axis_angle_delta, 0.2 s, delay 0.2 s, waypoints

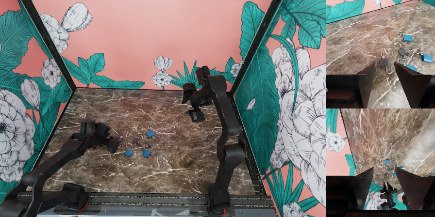R 377 -170 252, 22 42 -88, -92 -22 -33, 51. L 299 207 91, 60 -38 -70, -53 -85 1, 43. Camera -146 -57 876, 64 -1 -77, 1 -100 2

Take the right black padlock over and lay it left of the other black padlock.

right position: 0.1 0.0 0.0; rotation: -0.98 0.08 0.20 0.2; gripper: 5.1
left position: -1.0 0.7 3.5; rotation: -0.25 -0.61 -0.75 0.5
